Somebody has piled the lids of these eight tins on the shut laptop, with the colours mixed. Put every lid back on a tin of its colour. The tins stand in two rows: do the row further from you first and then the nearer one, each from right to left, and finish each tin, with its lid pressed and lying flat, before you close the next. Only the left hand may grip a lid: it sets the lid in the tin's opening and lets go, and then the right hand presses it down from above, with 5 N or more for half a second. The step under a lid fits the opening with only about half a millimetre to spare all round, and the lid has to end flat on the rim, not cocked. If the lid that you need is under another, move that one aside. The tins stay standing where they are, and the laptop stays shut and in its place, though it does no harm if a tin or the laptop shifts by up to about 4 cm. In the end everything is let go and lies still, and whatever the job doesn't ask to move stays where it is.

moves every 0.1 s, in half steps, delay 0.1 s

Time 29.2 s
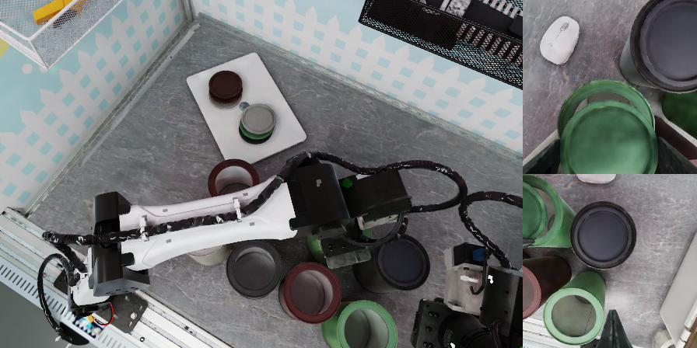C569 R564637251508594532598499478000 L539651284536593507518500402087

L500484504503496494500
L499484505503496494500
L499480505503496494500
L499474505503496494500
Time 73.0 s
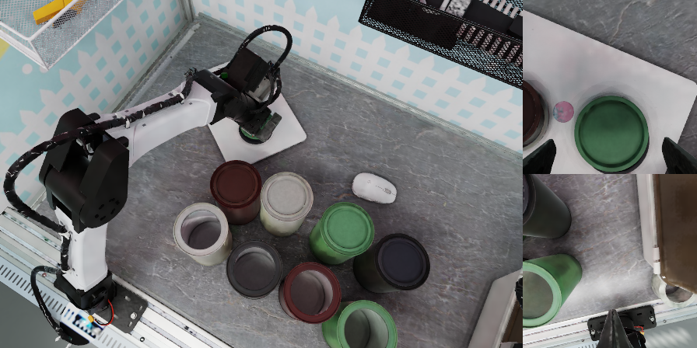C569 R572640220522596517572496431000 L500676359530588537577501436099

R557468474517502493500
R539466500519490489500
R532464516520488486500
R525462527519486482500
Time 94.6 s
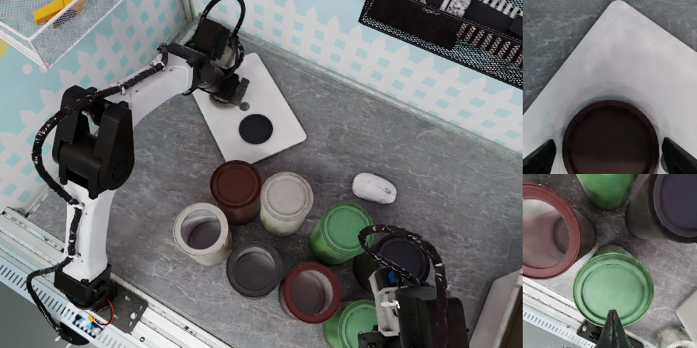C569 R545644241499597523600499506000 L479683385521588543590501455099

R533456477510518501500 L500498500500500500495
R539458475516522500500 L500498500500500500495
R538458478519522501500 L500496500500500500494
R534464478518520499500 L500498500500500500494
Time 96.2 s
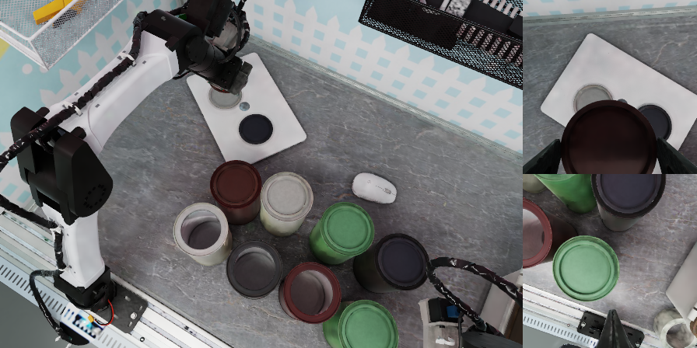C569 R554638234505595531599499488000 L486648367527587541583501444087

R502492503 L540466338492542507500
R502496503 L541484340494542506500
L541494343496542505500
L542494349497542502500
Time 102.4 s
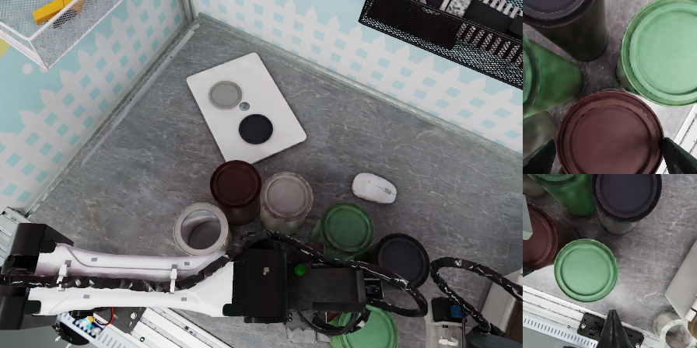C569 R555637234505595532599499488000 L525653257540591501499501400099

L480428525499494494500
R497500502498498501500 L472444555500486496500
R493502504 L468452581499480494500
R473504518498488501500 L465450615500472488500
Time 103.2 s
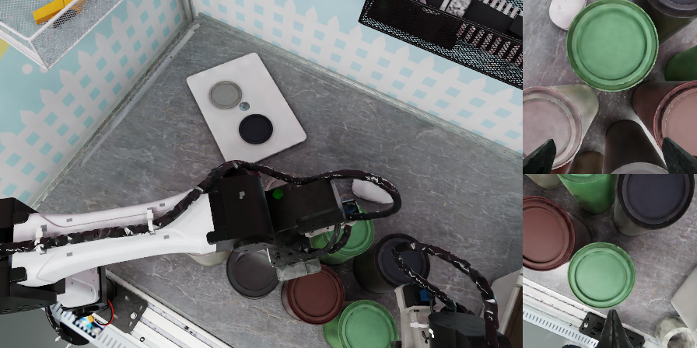C569 R547640239501596528600499500000 L517648285537592511524502403099

R397512585497460499500 L465462638503470485500
R406508577497464499500 L468462636504470484500
R415508568500466500500 L474460640506470483500
R437504548500474500500 L481468643506468483500
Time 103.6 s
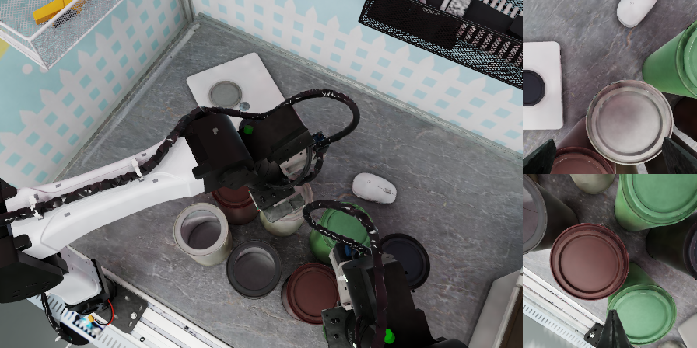C569 R531644251496597522598499521000 L509648309534592520545503411099

R452500533500478500500 L483476646506468483500
R471496517500484500500 L480496645507468484500
R480494509501488502500 L479512644507468484500
R487496501501490502500 L485536634508472486500
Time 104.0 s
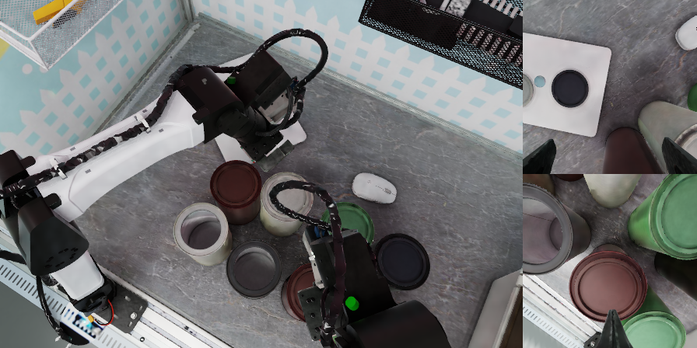C569 R525645257495598521596499528000 L503651333531591528562503422099

R488496500501492502500 L490550626510474485500
R488496500500492500500 L498560605512478484500
R490496499500492500500 L502566584512482484500
R490496499500494500500 L506562554510488485500
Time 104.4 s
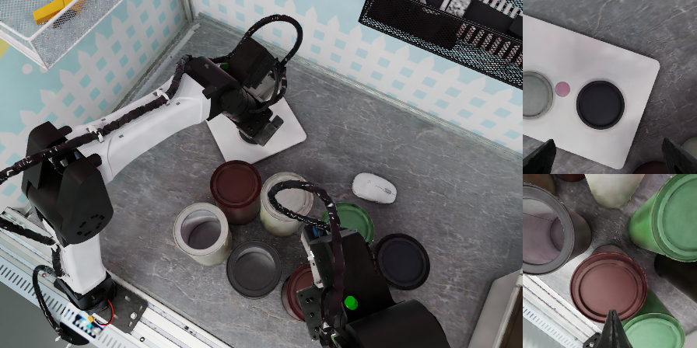C569 R525644257495597522595498530000 L499665350527591532573502431099

R494498497 L510552538511494487500
R496500498 L513530527511496487500
R498502497 L516512523511498487500
R501502497 L513494523511498487500
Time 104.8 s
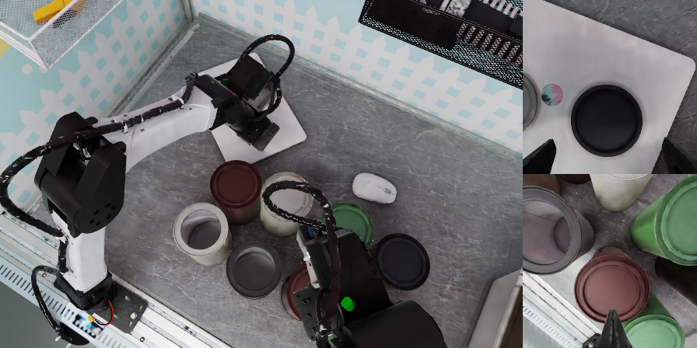C569 R524644258494597522595498532000 L498678354527591533575502434099

R501502495 L511488519509498488500
R501502495 L509484516508498491500
R501502497 L505484513507498492500
L504484511505498493500
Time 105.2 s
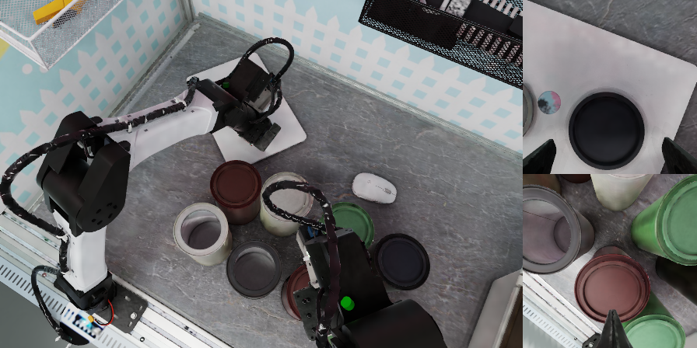C569 R524644257494597522595498532000 L499679355529589535575502434099

L503484510503498494500
L502484508503498494500
L502484508503498494500
L502484508503498494500
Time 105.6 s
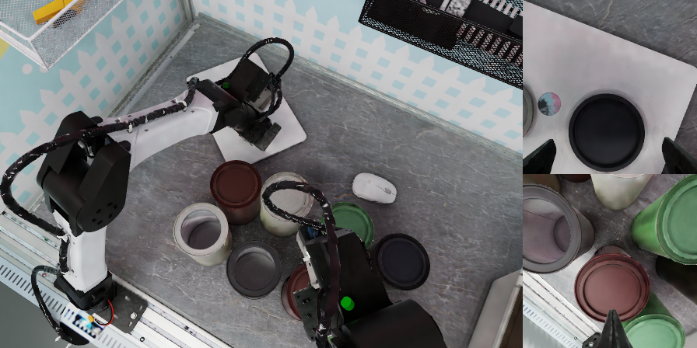C569 R524644257494597522595498532000 L499679355529589535575502434099

L501484506503498494500
L502486503
L502488499
L502486499
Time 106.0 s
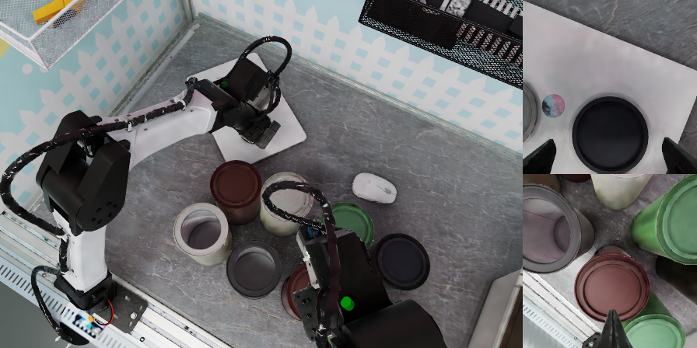C569 R524644257494597522595498532000 L499679356529588537576502435099

L502486499
L503484501
L503484501
L503486501
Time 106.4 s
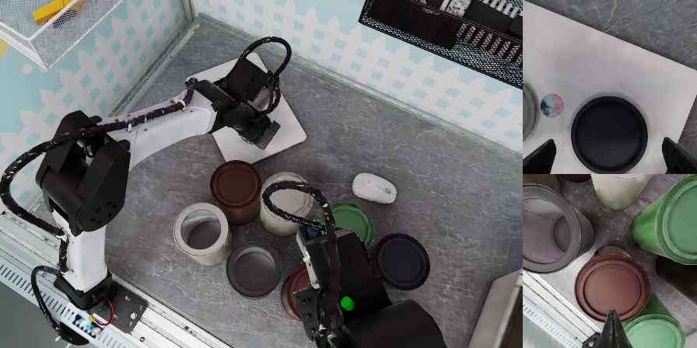C569 R524644257494597522595498532000 L499679356530588537576501435099

L503490501
hold
hold
hold
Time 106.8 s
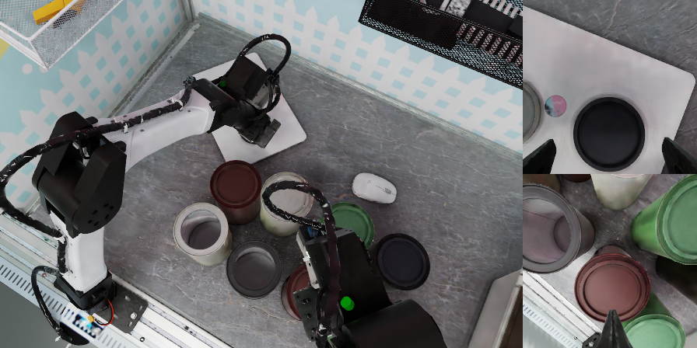C569 R524644257494597522595498532000 L499677356531587537576501435099

R502510499
R502520499
R502536499499500503500 L501504502
R501542502 L502506503
R500538507505502504500 L502512503
R500528512509502504500 L503518505
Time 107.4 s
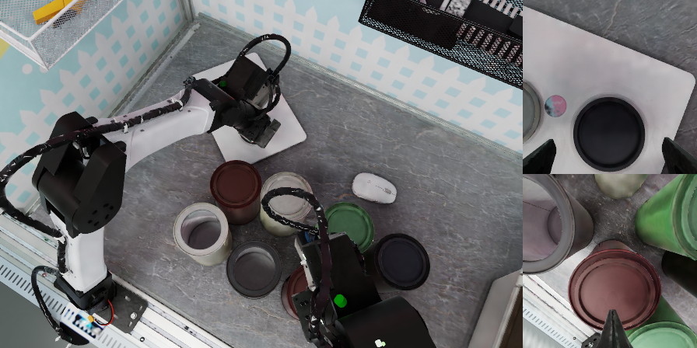C569 R524652255495599516595499532000 L499677356531587537576501435099

R499518510509502504500 L503524505
R501512506506502503500 L500532504
R508524493496502500500 L498538501
R511536480486502496500 L496546498496502505500
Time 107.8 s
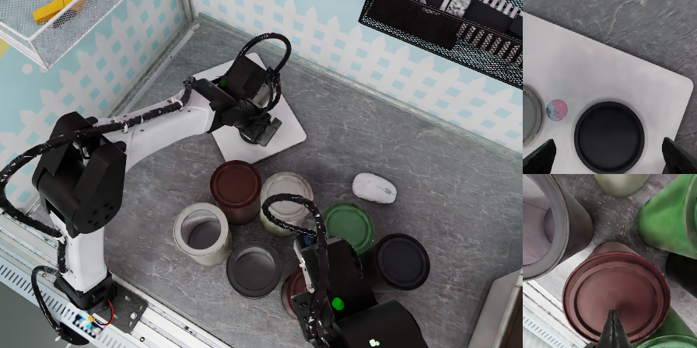C569 R524654255494598518595499532000 L500677357532586539576501435099

R514546469480500493500 L496548498496502505500
R517556458472500491500 L496548498496500505500
R519556457472502491500 L496548498494500506500
R518556459472502491500 L495548496494500506500
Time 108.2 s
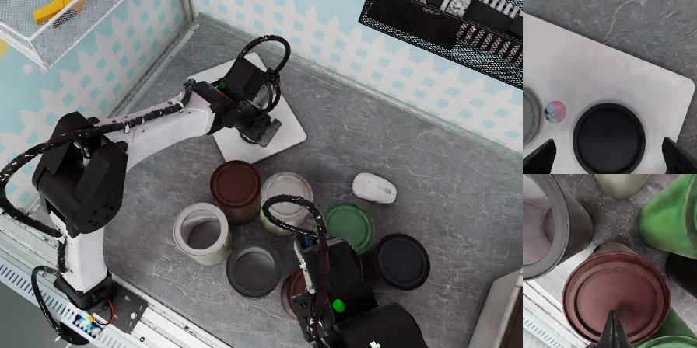C569 R524654255494598519595499532000 L500678357533586540576501435099

R516554460472502491500 L495548496494500506500
R516554460472502491500 L494546497494500506500
R518554459472502491500 L494546497492500507500
R519556461472502491500 L494544497492500507500
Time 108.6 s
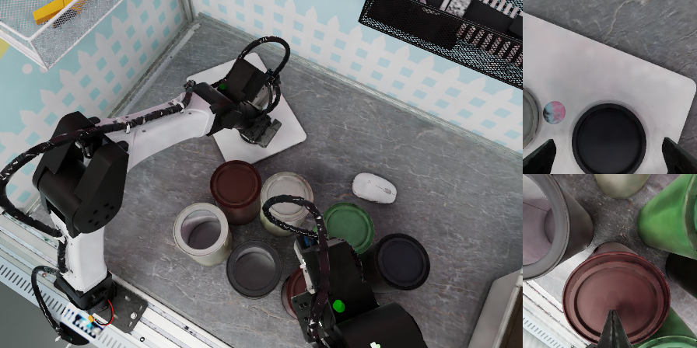C569 R524654255494598519595499532000 L500678357533586540576501435099

R514542473480502493500 L494544497492500507500
R508530486488500495500 L495542496494500506500
R505520497495500499500 L495536496494500506500
R503508505500502500500 L496522498
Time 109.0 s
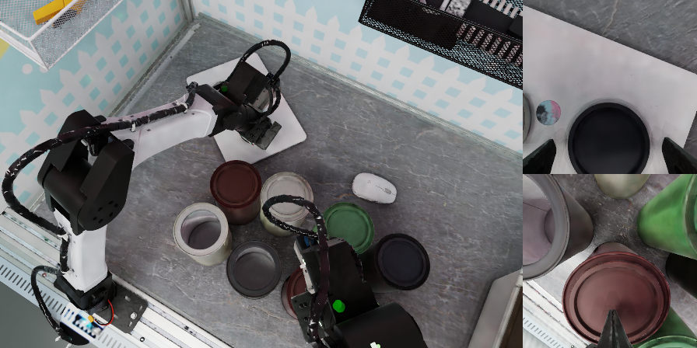C569 R524654255494598519595499532000 L500682357532587538576501435099

R503508505 L497508499
R502510503
R505510504
R505510504
R505510504
R502510503
R502510503
R503510505
R505510504
R505510504
R503510505
R502510503
R502510503
R502498508503502501500 L500498500500500500495
R502488511505502501500 L500498500500500500495
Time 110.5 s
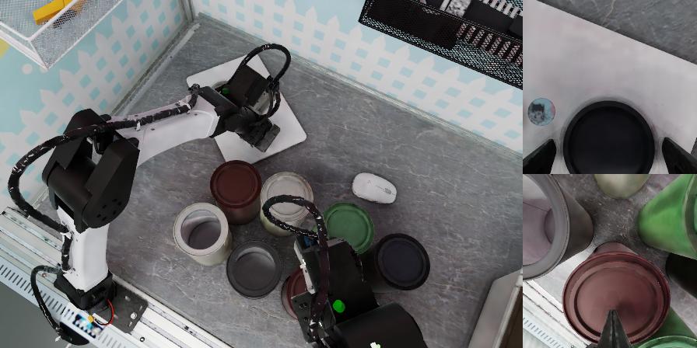C569 R524654255494598519595499532000 L500684357531588537576501435098

R502484511 L500498500500500500494
R502480511 L500498500500500500494
R502462511 L500496500500500500494
R502446511 L500494500500500500494
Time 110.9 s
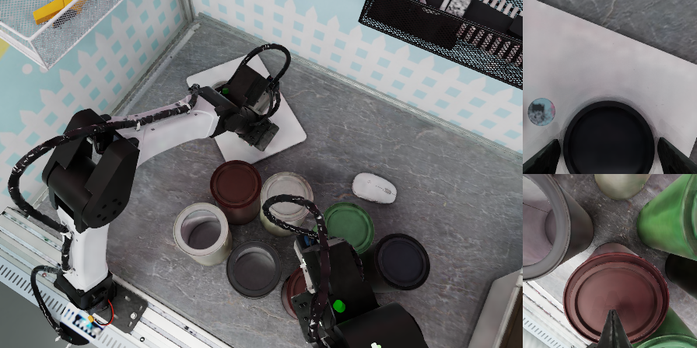C569 R524653256494598520595499532000 L500684357531588537576501435089

R507434505 L500476500500500500494
R512432497503504501500 L500456500500502500495
R525444488501508502500 L498414489500504500495
R535454480503510501500 L501374481502506499507
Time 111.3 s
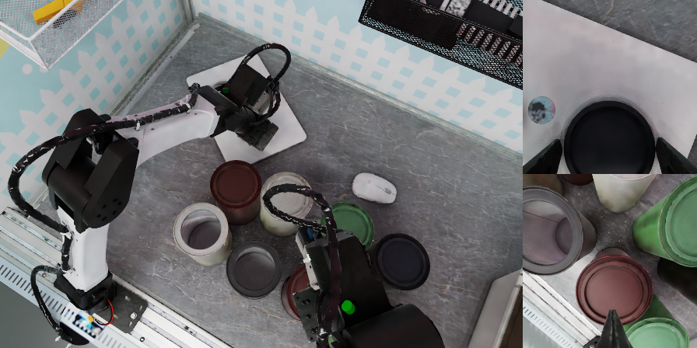C569 R523644257493597523595499532000 L499683356529589536576501435087

R548468475505514501500 L503336457503512498500
R553468472511516503500 L503314433505518497500
R551470473514518504500 L499326399502526499500
R548480472513516502500 L499350371498532501500
